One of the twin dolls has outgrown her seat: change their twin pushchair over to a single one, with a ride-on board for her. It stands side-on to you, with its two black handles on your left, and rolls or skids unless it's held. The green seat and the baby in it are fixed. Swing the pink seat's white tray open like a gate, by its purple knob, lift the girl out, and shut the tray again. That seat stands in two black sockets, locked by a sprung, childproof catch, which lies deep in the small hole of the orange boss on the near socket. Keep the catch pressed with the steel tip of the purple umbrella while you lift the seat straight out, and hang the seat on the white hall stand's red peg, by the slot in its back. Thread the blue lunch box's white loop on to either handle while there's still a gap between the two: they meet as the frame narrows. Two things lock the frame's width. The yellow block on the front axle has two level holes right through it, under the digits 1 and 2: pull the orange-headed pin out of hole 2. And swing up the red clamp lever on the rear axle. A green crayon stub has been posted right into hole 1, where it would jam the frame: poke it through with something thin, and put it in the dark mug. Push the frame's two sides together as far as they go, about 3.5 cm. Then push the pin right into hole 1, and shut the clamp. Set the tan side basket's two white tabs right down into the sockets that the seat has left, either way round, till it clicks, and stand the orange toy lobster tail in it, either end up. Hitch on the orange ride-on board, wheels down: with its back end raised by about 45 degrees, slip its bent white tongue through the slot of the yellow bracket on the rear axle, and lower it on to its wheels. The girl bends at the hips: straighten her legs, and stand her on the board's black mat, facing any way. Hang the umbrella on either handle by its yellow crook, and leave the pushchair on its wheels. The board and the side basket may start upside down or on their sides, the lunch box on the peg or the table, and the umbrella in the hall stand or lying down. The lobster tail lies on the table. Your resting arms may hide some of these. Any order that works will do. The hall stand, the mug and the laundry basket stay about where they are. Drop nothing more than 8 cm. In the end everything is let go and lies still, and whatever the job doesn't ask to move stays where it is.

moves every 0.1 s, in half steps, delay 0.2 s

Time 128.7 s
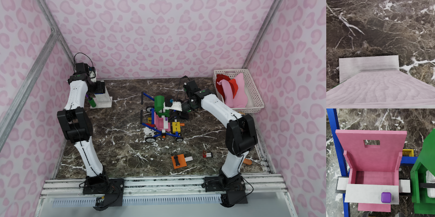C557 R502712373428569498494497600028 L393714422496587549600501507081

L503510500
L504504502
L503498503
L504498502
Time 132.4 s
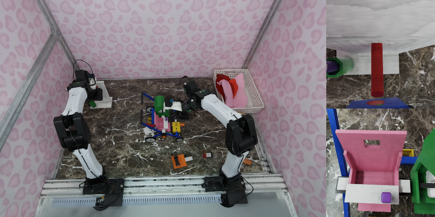C557 R502712373428569498494497600028 L394716410495589546600501509053

L500470487506504501490
L500470487506504501490
L501470489506502501490
L501470489506502501490
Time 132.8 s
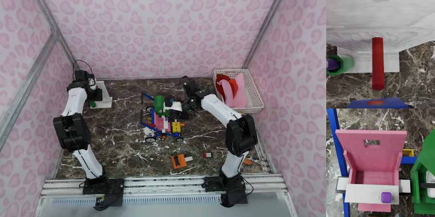C557 R502712373428569498494497600028 L394716409495589546600501509053

L501470489506502501490
L501470489506502501490
L501470489506502501490
L501474492506502501490
L501484494
L500498497
L502506499
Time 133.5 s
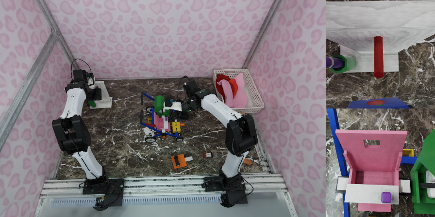C557 R502712373428569498494497600028 L394712408494587549600501509053

L502508499
L502508499
L502508499
L502506499
L502506499
L502506499
L502506499
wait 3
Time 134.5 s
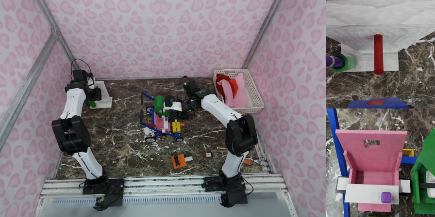C557 R502712373428569498494497600028 L394712408495587549600501509053

hold
hold
L532476489
L568450476497502500490
L595426465
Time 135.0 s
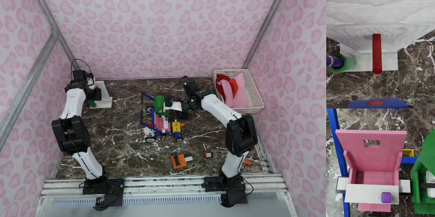C557 R502712373428569498494497600028 L394712407495587548600501508053

L612410461
L599420467
L581442470498490501490
L571464474496488501490
